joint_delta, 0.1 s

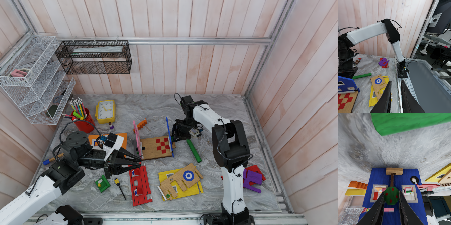R joints 19 120 93 -57 -29 100, 372 -95 75, -7 49 -87, -99 -15 -1, 27. L joints -31 53 38 5 63 -4, 137 40 307, -9 -99 -7, -98 7 19, 21. Camera -124 -62 877, 64 -1 -77, -1 -100 0

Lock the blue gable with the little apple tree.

R499499509487493503489 L500500500500500500501
